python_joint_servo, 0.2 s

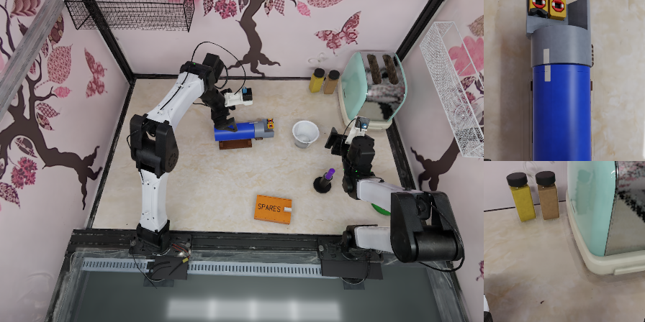R joints 5 76 19 39 11 8, 367 -315 134, 94 -14 -31, -17 -98 -6, 94. L joints -18 125 117 -70 27 62, 415 80 150, 3 -48 -88, -99 -10 2, 94. Camera -130 20 875, 46 3 -89, 3 -100 -2
right.servo_j([0.090, 1.328, 0.328, 0.679, 0.198, 0.132])
right.gripper.move(0.094)
left.servo_j([-0.321, 2.173, 2.034, -1.222, 0.470, 1.078])
left.gripper.move(0.094)

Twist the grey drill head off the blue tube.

left.servo_j([-0.341, 2.188, 1.977, -1.148, 0.460, 1.050])
